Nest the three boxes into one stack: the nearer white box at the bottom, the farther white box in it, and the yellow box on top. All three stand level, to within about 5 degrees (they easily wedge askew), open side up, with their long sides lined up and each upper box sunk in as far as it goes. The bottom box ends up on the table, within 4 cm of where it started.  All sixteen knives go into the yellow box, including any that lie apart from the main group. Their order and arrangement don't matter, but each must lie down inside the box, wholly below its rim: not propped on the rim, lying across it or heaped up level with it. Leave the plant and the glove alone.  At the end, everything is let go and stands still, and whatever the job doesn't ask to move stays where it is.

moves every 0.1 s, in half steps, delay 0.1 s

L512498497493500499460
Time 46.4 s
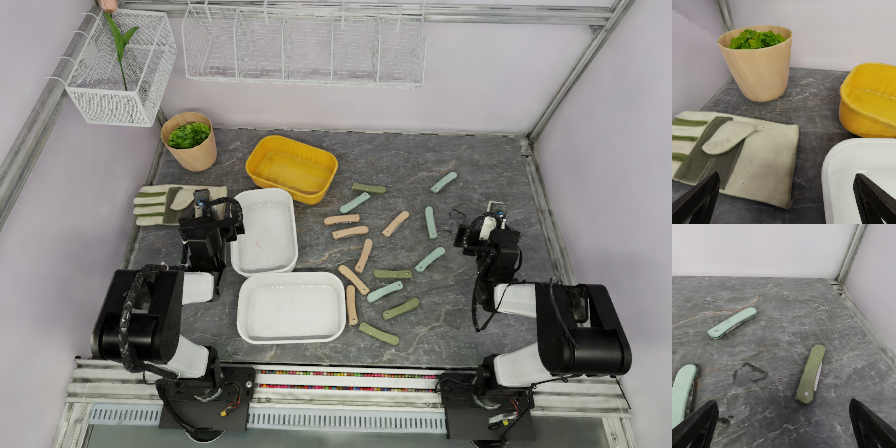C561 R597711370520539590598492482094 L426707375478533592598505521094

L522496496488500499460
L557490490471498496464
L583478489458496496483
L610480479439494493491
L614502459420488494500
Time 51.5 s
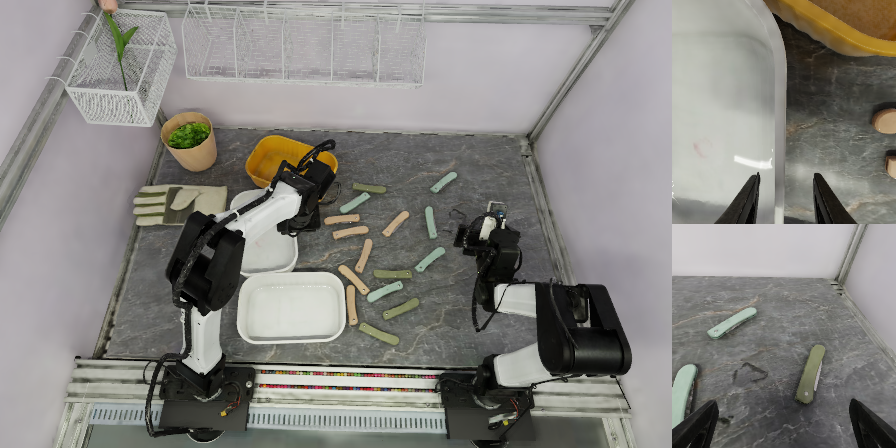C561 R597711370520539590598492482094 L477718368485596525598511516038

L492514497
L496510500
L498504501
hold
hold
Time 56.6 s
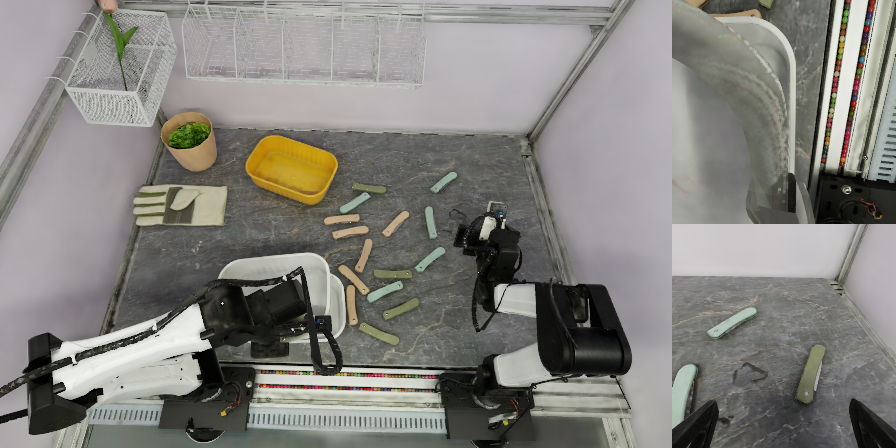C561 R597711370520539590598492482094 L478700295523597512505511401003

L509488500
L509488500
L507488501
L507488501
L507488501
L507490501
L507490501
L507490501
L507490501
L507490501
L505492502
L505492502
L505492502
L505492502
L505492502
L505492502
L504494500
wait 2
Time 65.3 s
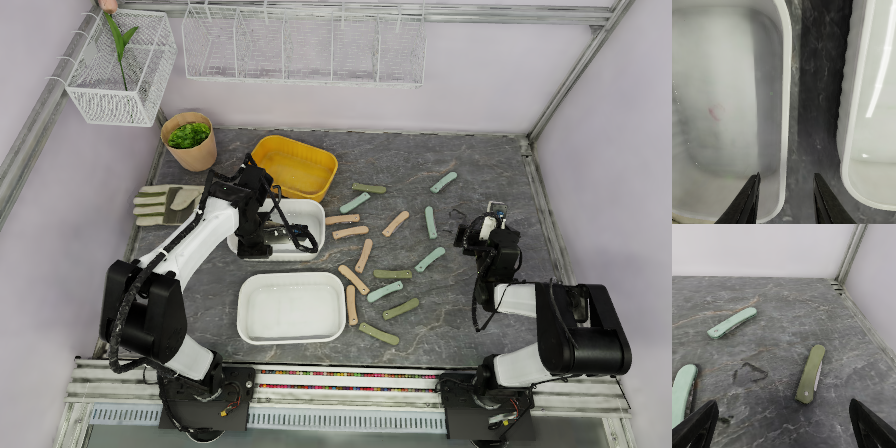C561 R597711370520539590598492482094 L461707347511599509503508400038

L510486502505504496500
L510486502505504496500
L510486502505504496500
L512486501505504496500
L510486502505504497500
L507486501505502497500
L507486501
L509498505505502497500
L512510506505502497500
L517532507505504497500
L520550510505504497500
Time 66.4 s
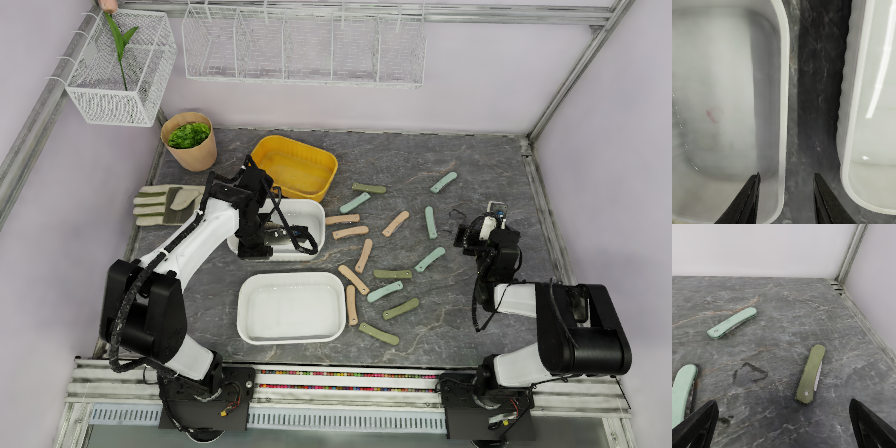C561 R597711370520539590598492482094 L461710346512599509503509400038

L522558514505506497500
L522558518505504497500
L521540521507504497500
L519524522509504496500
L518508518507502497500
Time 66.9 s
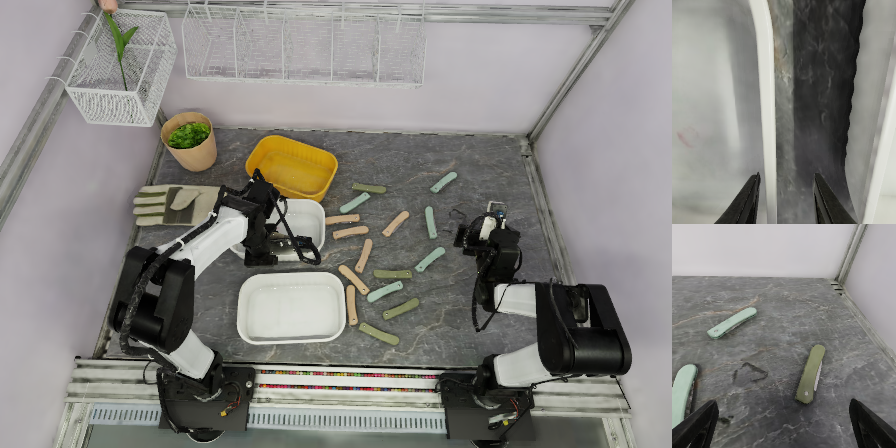C561 R597711370520539590598492482094 L463720346512599508501508400038

L515502513505502497500
L513500509
L510498506
L510498506
L510498506
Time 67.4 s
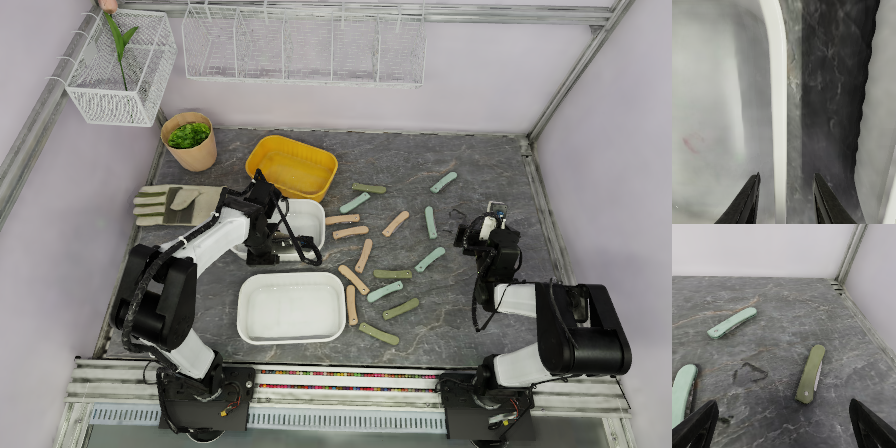C561 R597711370520539590598492482094 L464721347512599509500509400038

L510498506
L509498505
L509498505
L507498506
L507498506
L506498504
L506498504
L506498504
L506498504
L506498504
L506498504
L504498505
L504498503
L502496504
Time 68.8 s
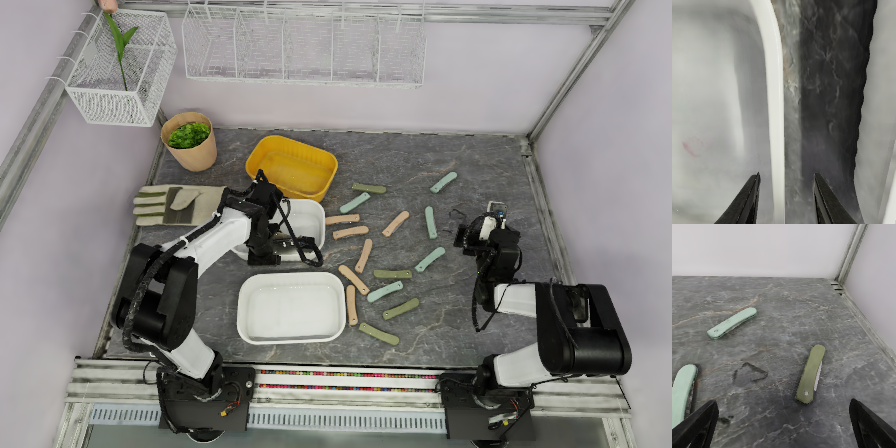C561 R597711370520539590598492482094 L464721347512599509499509400038

L502496504
L502496504
L502496504
L502496504
L502496504
L502496504
L502496504502500499462
L502496504502500499462
L502496504502500499485
L501496502
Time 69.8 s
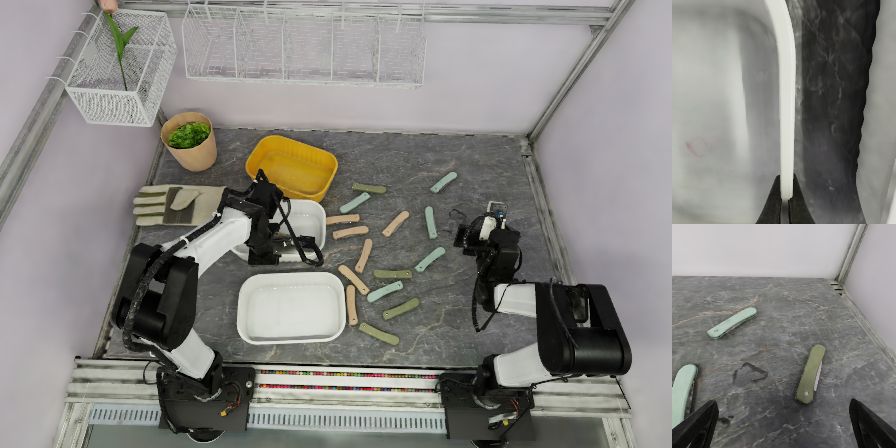C561 R597711370520539590598492482094 L465721348513599510500510400005

L501496502
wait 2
L501496502
L501484502
L501470502
L503432496
L504398489
L513376452504498498496
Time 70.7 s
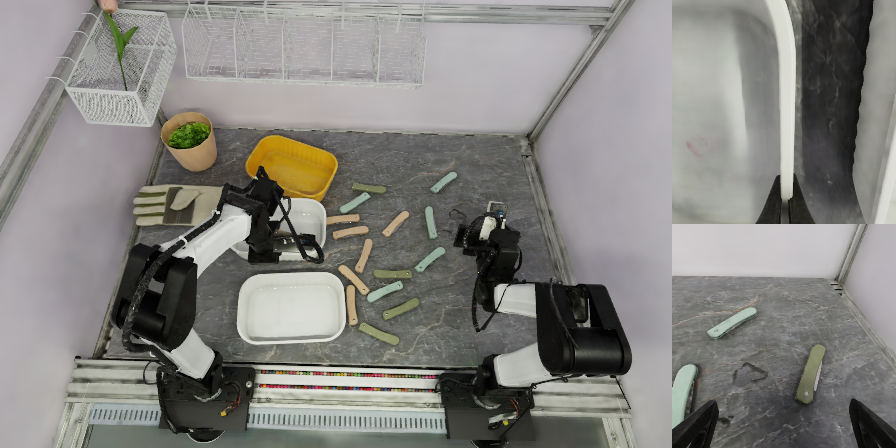C561 R597711370520539590598492482094 L466716348513599509499509400005

L515368415502494499496
L520396369498492501496
L518426347495490504496
L516462337494486505496
L510490334493482508496
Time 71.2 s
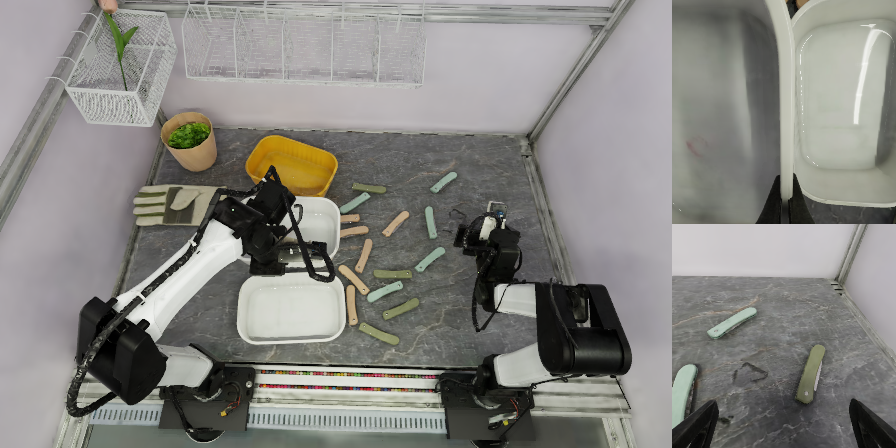C561 R597711370520539590598492482094 L475694326518598512496513401005

L503506348494478510496
L504510365498476510496
L499516401502472508496
L498524426503472507496
L490528465504472505496
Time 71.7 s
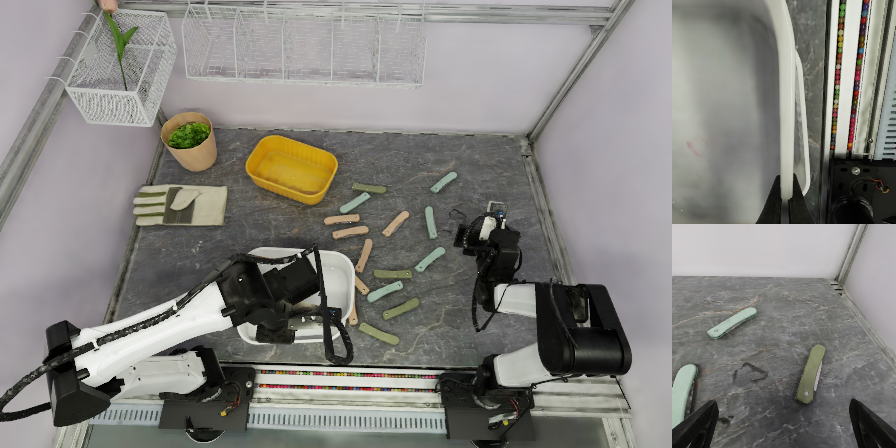C561 R597711370520539590598492482094 L480696296514599507496507400005

L487528491506476504496
L488518508509482500496
L493508514511488499496
L496500515510492498496
L496500515510494498496
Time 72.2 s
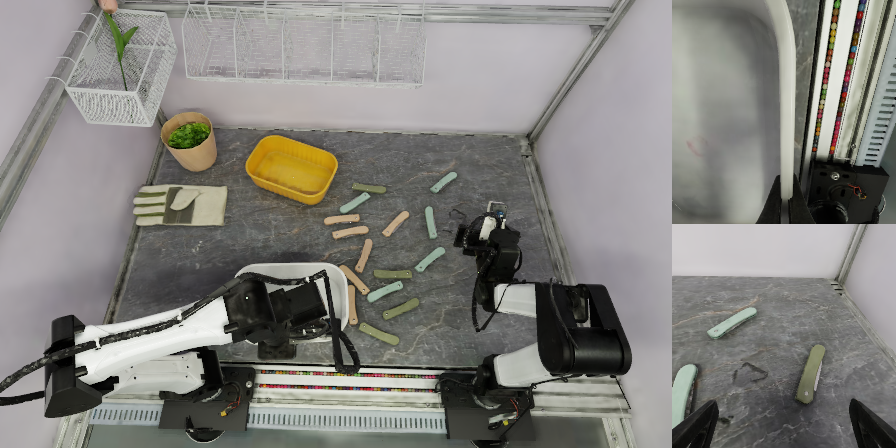C561 R597711370520539590598492482094 L479699293511599507504506400005

L495500513509496500496
L495500513509496500496
L495500513509496500496
L495500513509496500496
L495500513509496500496
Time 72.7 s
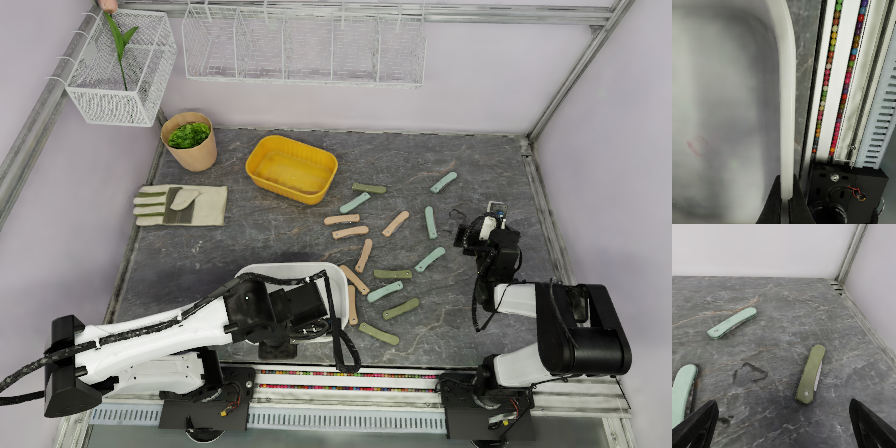C561 R597711370520539590598492482094 L479699293512599507505506400005

L495500513509498500496
L495500513509498500496
L495500513509498500496
L495500513509498500496
L495508518509498500496
L495516522509498500496
L495534522509500500496
L495546522507500501496
L498552519506500499496
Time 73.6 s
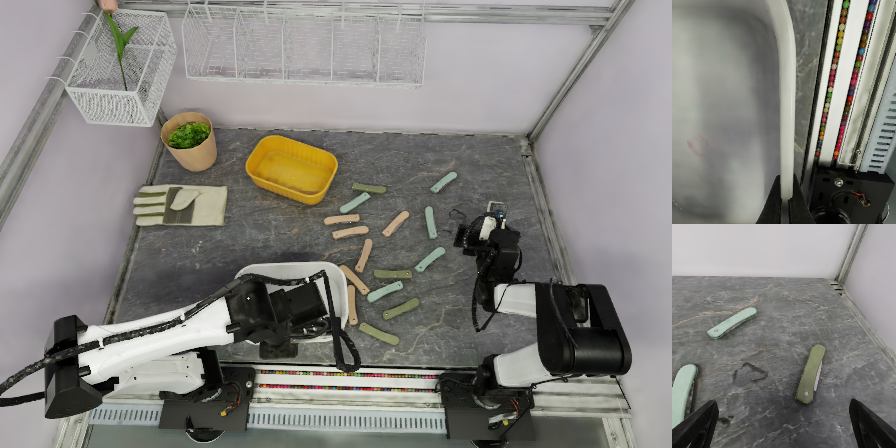C561 R597711370520539590598492482094 L478703295511599508506507400005

L501548517507500497496
L505540515507500497496
L503534512507502497496
L503524512505500497496
L503518512506500499496
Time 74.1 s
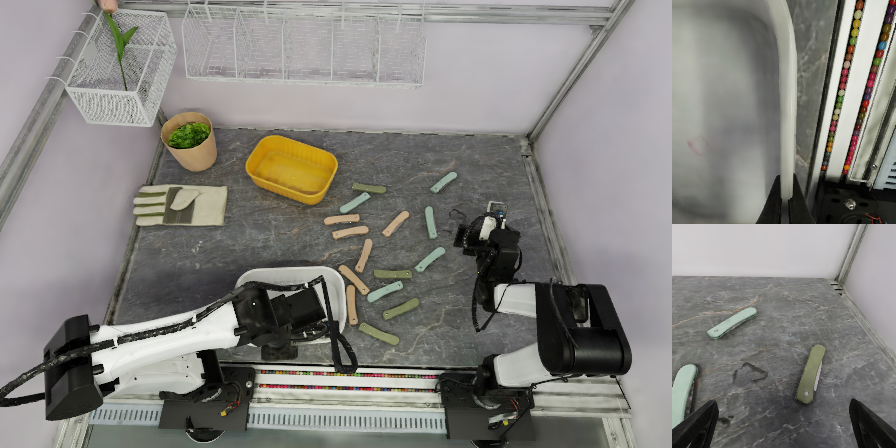C561 R597711370520539590598492482094 L478711295511599509506508400005

L501512511
L501510511
L500510509
L497510508
L497510508
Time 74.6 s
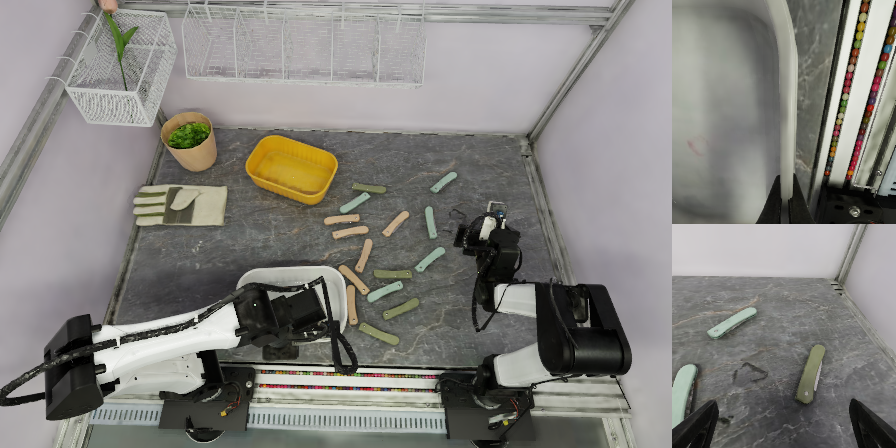C561 R597711370520539590598492482094 L479711296512599510506509401005

L496510506
L496508506
L496508506
L496508506
L496508506
L496508506
L496508506
L495508504
L496506502
L496506500
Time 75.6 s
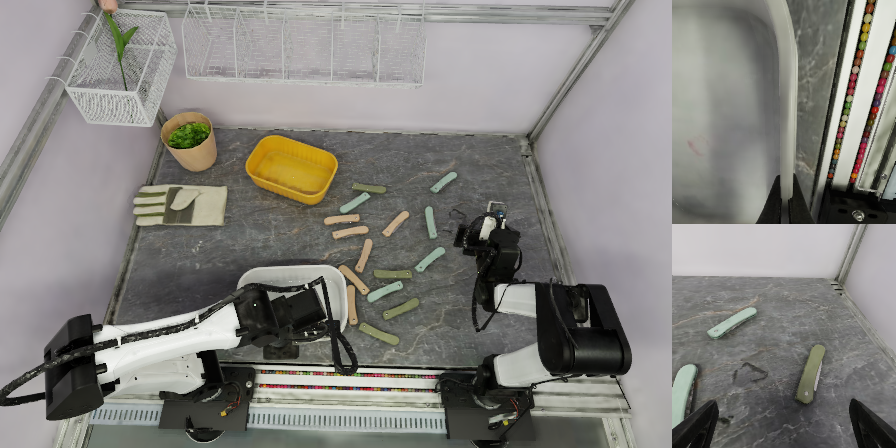C561 R597711370520539590598492482094 L479712297513599511506511401005

L496504500
L496504500
L495504498
L495504498
L495504498
L495502498
L495502498
L495502498
L494488496498500501534
L494474496498500501534
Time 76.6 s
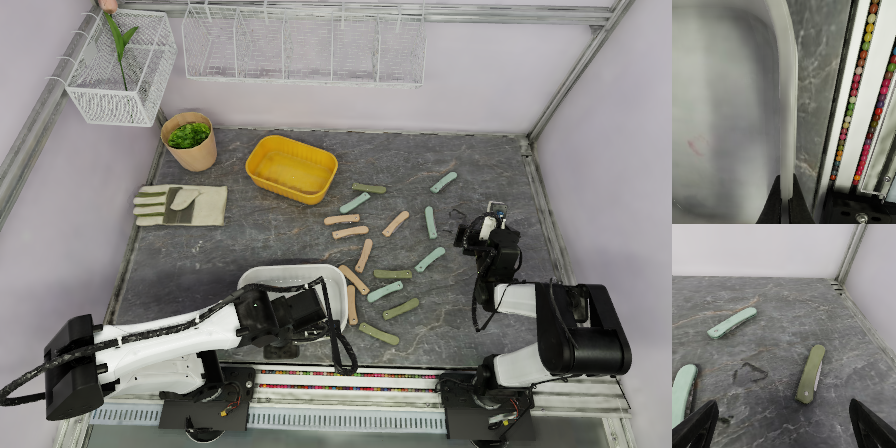C561 R597711370520539590598492482094 L479712297513598512505511401015

L495430498498500501523
L497386499
L493354532501504497500
L477352559501508502500
L453402602500516509500
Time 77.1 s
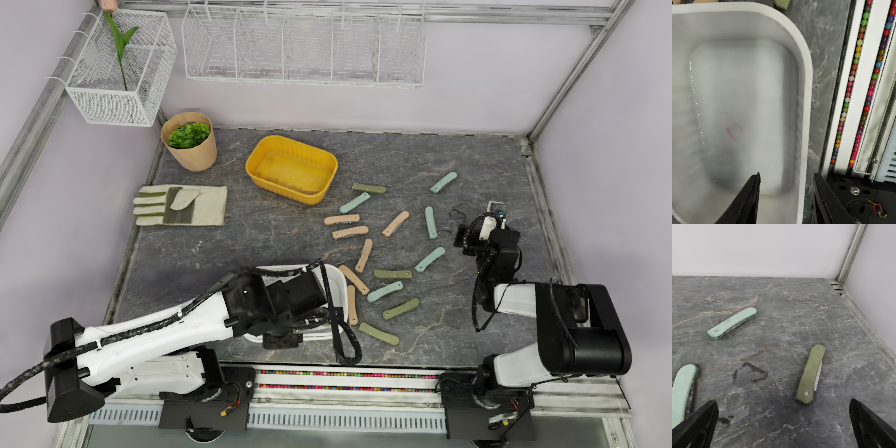C561 R597711370520539590598492482094 L480692304516597516509515401038

L445450621498530510500
L445488635498540510500
L461496641502548504500
L480500649505552496500
L490504660509550491500
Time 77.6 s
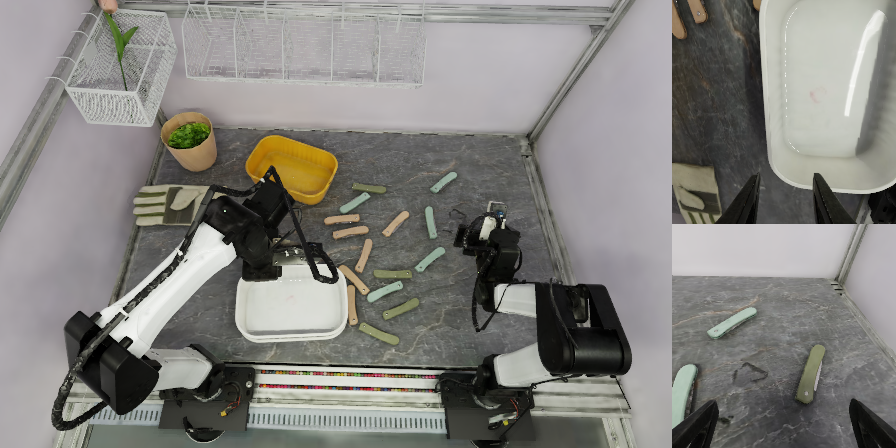C561 R597711370520539590598492482094 L467689334510599513499513401038

L494512664513548490500
L498516667513546490500
L498518667515544489500
L498518672515542489500
L496520659513538490500
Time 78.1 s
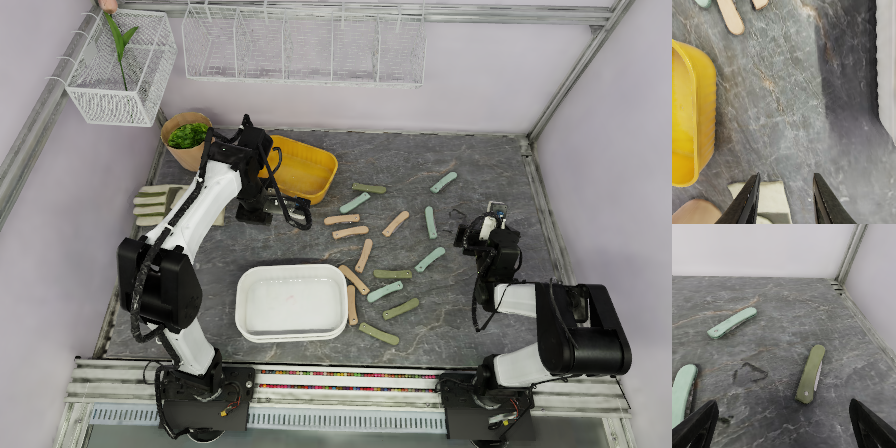C561 R597711370520539590598492482094 L462697370514598514479517404038

L497520648511536490500
L504524611507530492500
L510530582503526492500
L517528536498518492500
L520522515497512493500
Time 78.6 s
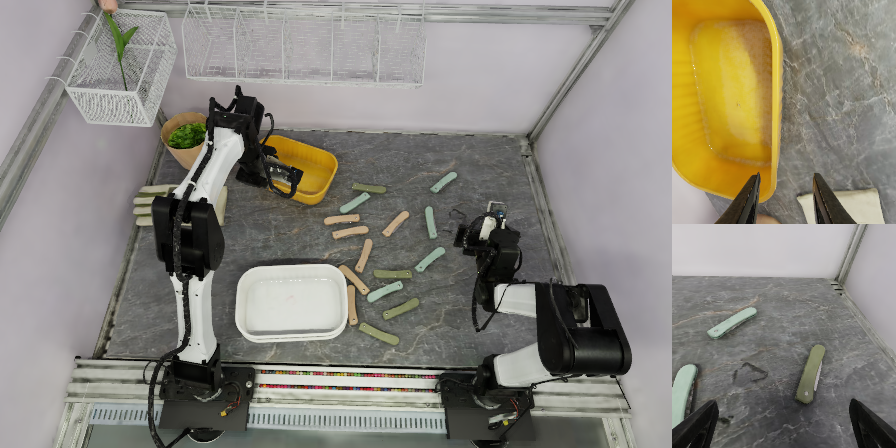C561 R597711370520539590598492482094 L459705395518597519465524409038

L520508499497508493500
L517500499497506493500
L517500499497504493500
L517498499497502493500
L517496499498502492500
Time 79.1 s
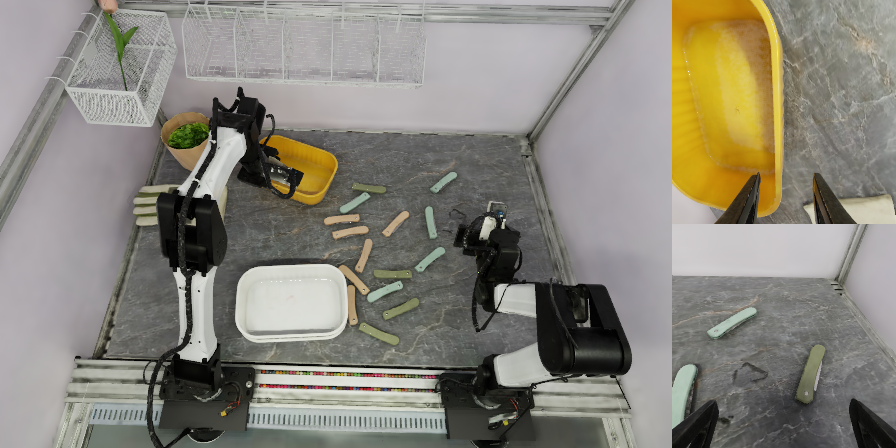C561 R597711370520539590598492482094 L460707395518597517463523410038

L517494499498502492500
L517494499498502492500
L516496497498502492500
L516496497497502493500
L516496497497502493500
L516496497497502493500
L515496499498502492500
L515494499498502492500
L517508503498502492500
L517520507497504493500
L520544510497504493500
L524568513495504494500
L528572511497502493500
L529570510497502493500
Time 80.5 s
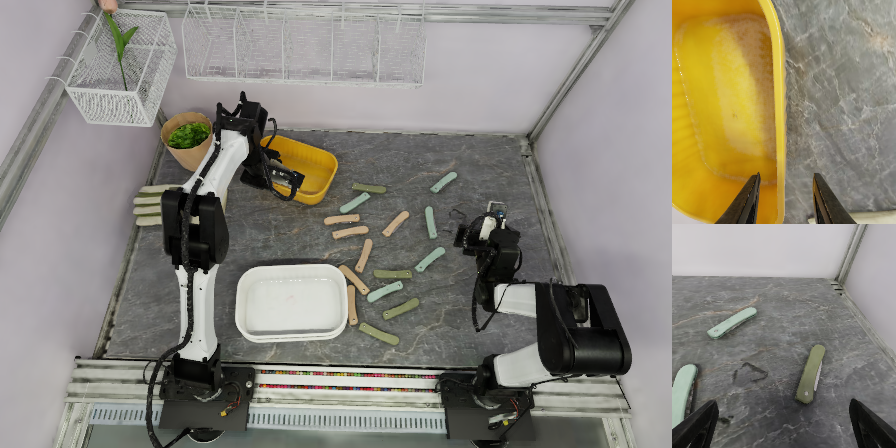C561 R597711370520539590598492482094 L460715398519597517462523410038

L528550509499502494500
L528534507499502494500
L526518503499502494500
L523512498497502495500
L522510494495502494500
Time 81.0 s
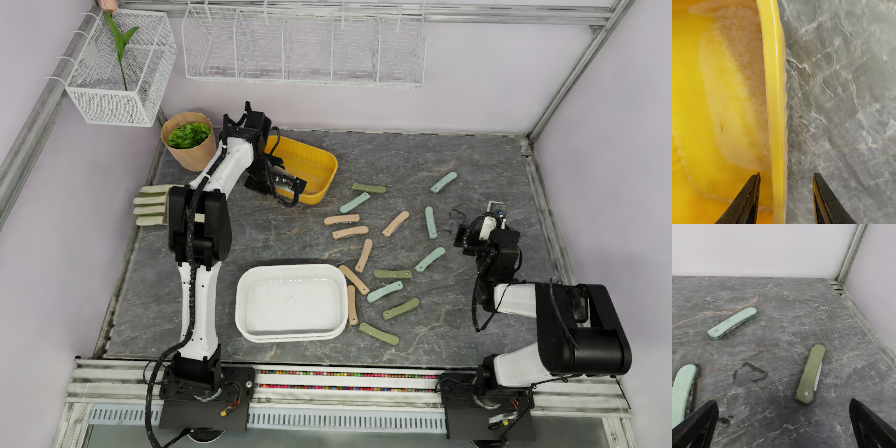C561 R597711370520539590598492482094 L461720400519596518462525411038

L520510491493502494500
L520510491493502494500
L520510491493502494500
L520508491495502494500
L521506492495502494500
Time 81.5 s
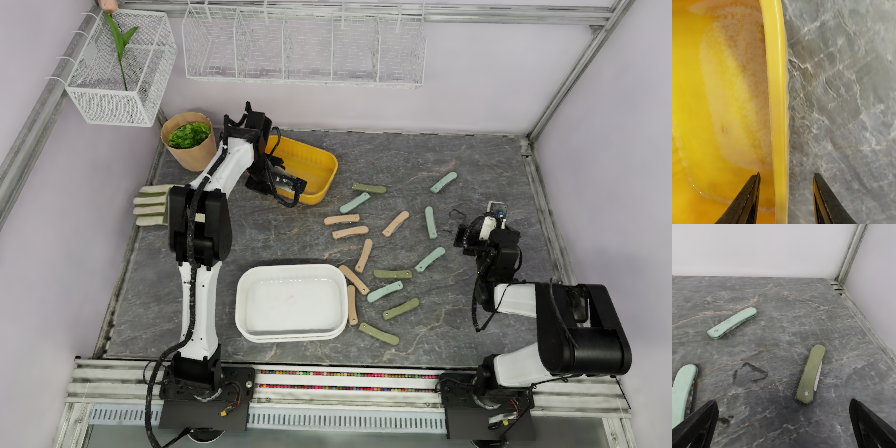C561 R597711370520539590598492482094 L461721400519596518462525411038

L520506491495502494500
L520506491495502494500
L520506491495502494500
L519506489493502494500
L521506488493502494500
L521506488493502494500
L520506491495502494462
L520506491495502494462
L520506491495502494485
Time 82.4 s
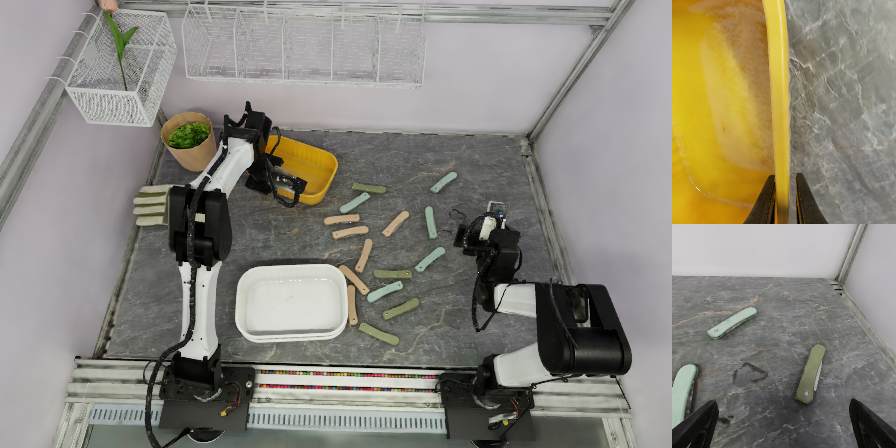C561 R597711370520539590598492482094 L461721400520596519462526411005

L518508487493502494500
L519506489493502494500
L519506489493502494500
L519506489493502494496
L519506489493502494496
L519492489493502494496
L519480489493502494496
L521442479493500494496
L523406474496500495496
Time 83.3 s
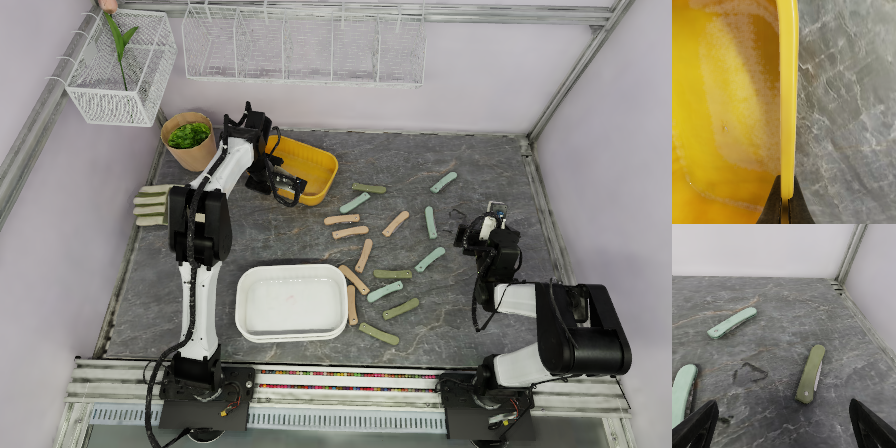C561 R597711370520539590598492482094 L461720399519597517462523410005

L526378443496494495496
L530356415496490495496
L531346379496484495496
L530348362498480496496
L527376348496478497496
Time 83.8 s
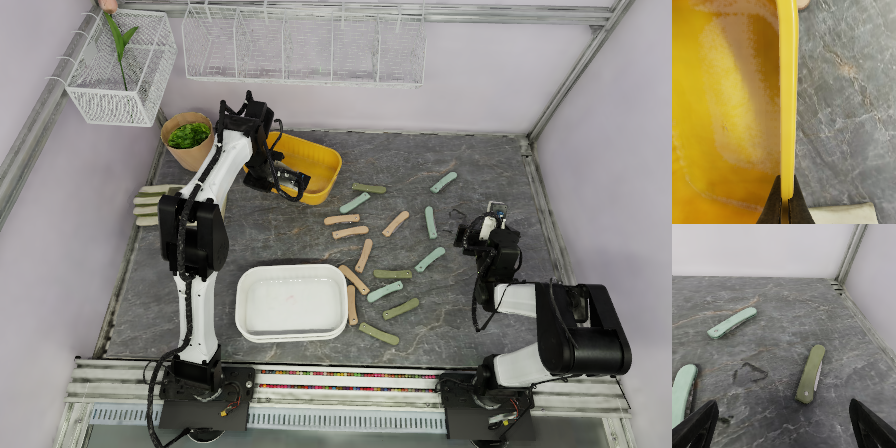C561 R597711370520539590598492482094 L465700385518597516466521408005

L525400344493476499496
L524432340492474497496
L523450339492472497496
L522464337492472497496
L524468340496472497496
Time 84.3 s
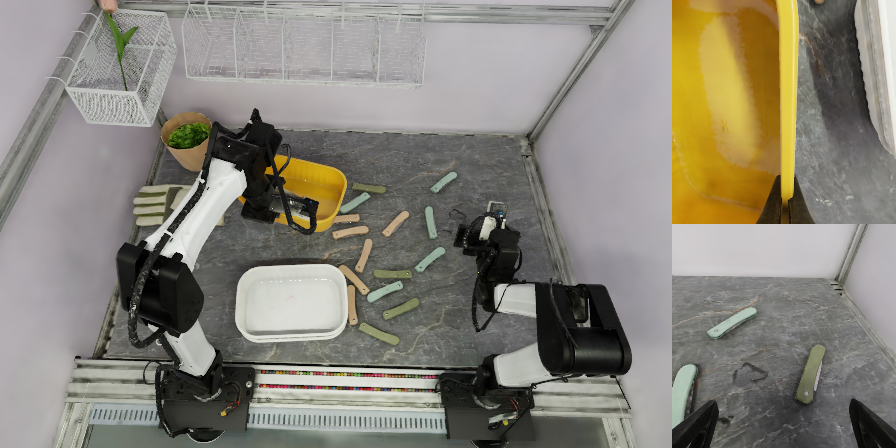C561 R597711370520539590598492482094 L469688353515598512476516404005

L523474343496470497496
L520480342496470497496
L519482345496468495496
L515484345494466496496
L512488353494464496496
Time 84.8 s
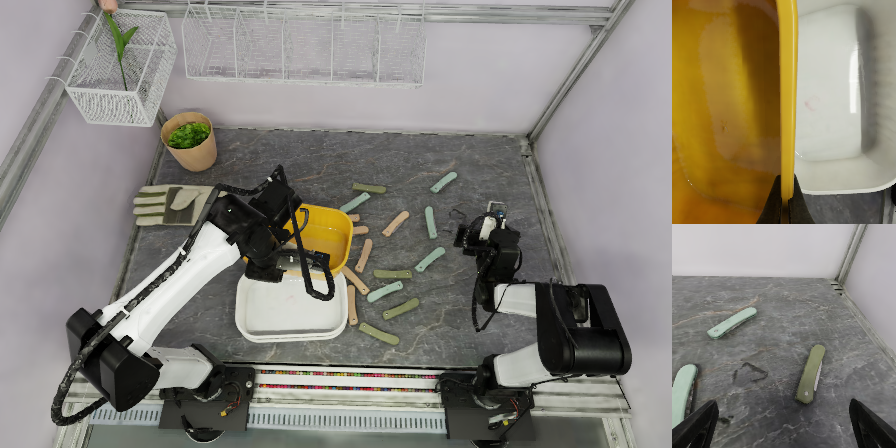C561 R597711370520539590598492482094 L475686321514598512485514402005

L507492361493464499496
L501502386494464501496
L497510410496466500496
L493514448497470499496
L492514475499474498496
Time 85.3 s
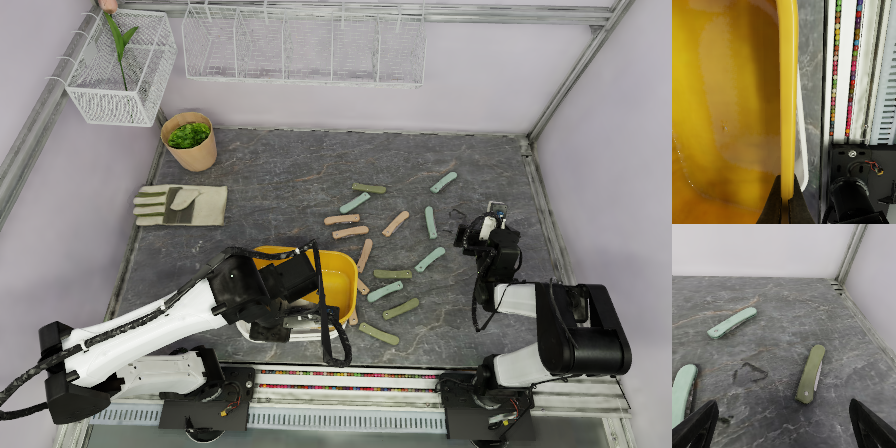C561 R597711370520539590598492482094 L478689297512599509494509401005

L495504494501480497496
L500496500503488496496
L503488501504492494496
L503488501504496494496
L503488501504496494496
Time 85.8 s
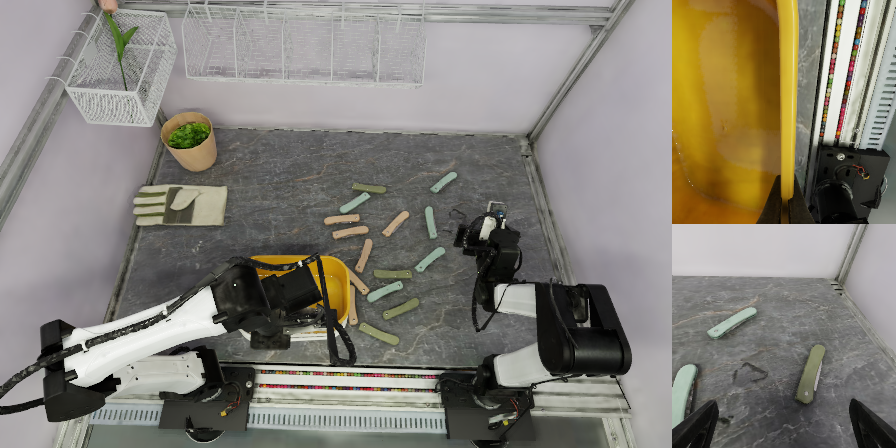C561 R597711370520539590598492482094 L476691296510599509502509400005

L502488499504498494496
L502488499505498496496
L502488499505498496496
L502488499505498496496
L502488499504498494496
L500488500502498495496
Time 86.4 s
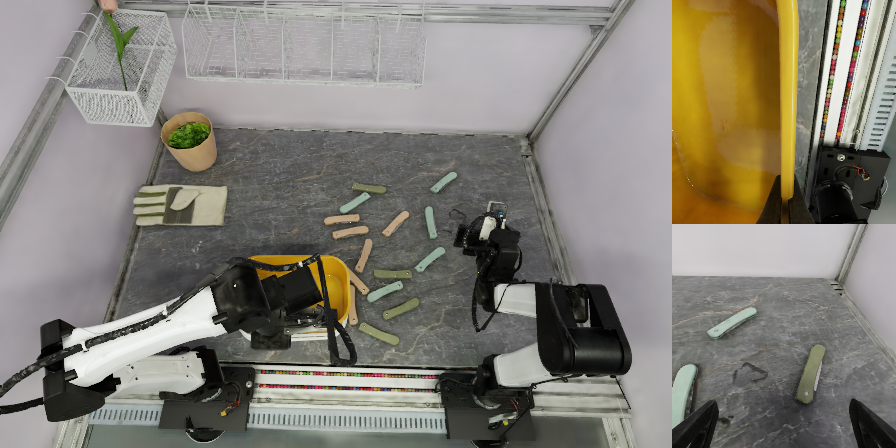C561 R597711370520539590598492482094 L477691296510599509502509400005

L500490500
L502492499
L502492499
L502492499
L502492499
L502492499
L502492499
L502492499
L502492499
L502492499
L501502502507498501496
L502512504512496503496
L501530506516496506496
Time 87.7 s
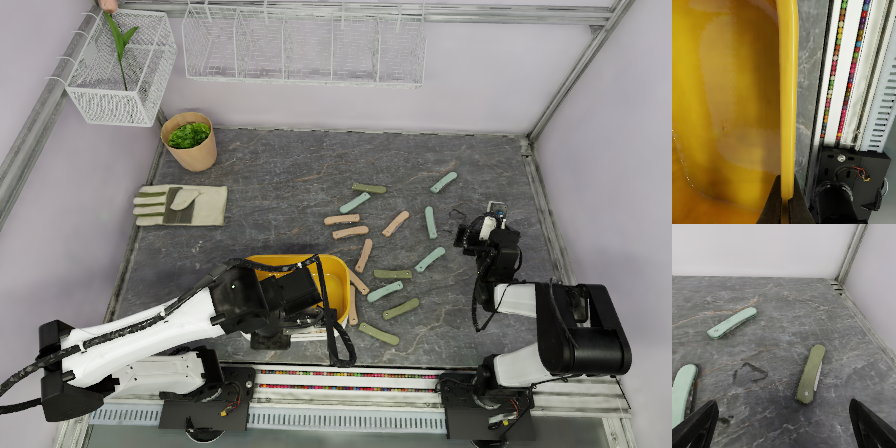C561 R597711370520539590598492482094 L477691296510599511502511401005

L500544509516494506496
L502548513512494503496
L505546511511494499496
L504540505506498499496
L506530504
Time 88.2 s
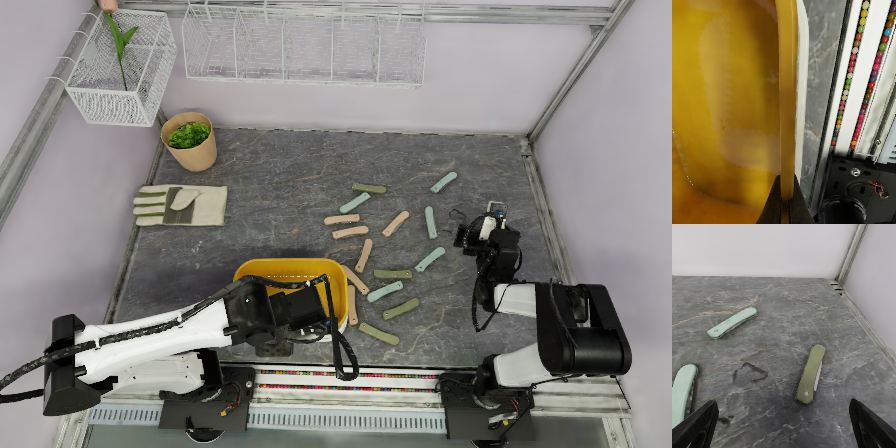C561 R597711370520539590598492482094 L476701297505598517503517402005

L506518504
L504514505
L504512503
L502508499
L501506497
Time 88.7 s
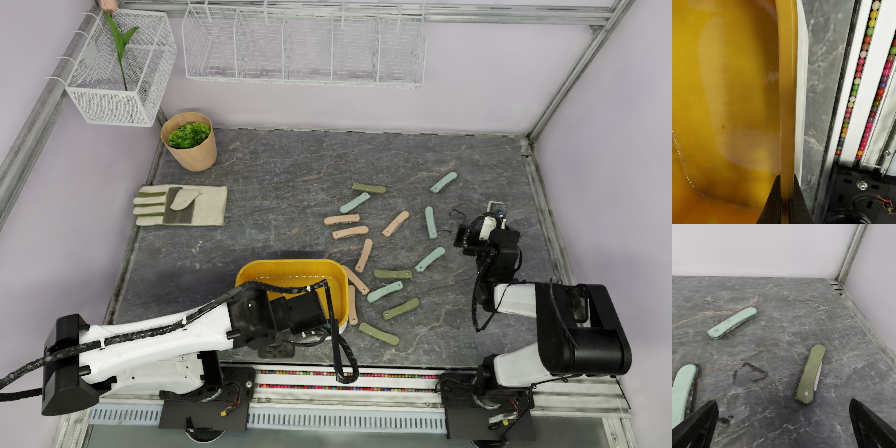C561 R597711370520539590598492482094 L477703298507598520504519402005

L499506498
L499506498
L498504496
L498504496
L498504496
L498504496
L498504496
L498504496
L498504496
L498504496
L498492496498500501518
L498478496498500501518
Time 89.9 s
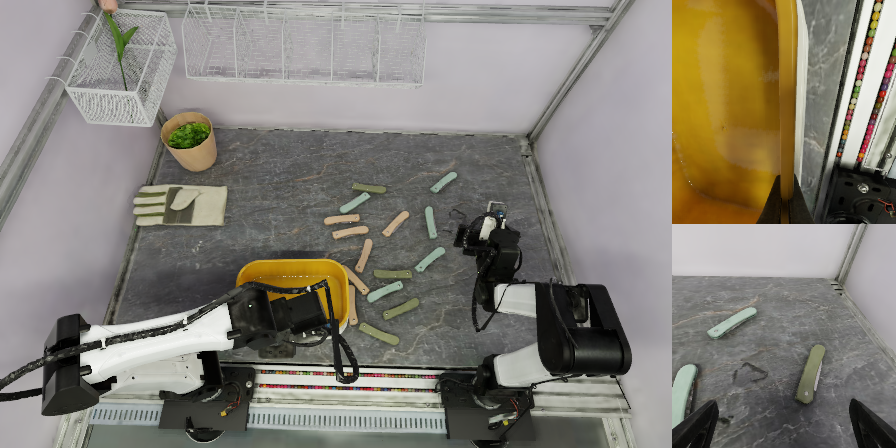C561 R597711370520539590598492482094 L477704298507598520504520402008

L498442501497500499514
L502406504
L504372518496500491500
L498362528491502491500
L493394554485504496500
